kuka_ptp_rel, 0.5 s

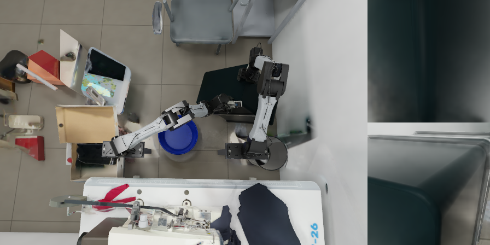R joints 118 178 122 22 7 27, -297 290 549, -28 78 -55, 94 12 -32, 50. L joints 173 153 100 -39 3 9, -438 373 562, 4 4 -100, 27 96 5, 77. Camera 18 -6 1705, -16 0 -99, -2 100 0

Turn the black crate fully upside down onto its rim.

R: PTP_REL {A1 0.56, A2 -5.89, A3 -13.71, A4 7.75, A5 0.45, A6 0.31}
R: GRIP(69.6)
L: PTP_REL {A1 -5.00, A2 -0.55, A3 -0.95, A4 0.49, A5 -1.58, A6 -4.92}
L: GRIP(76.3)
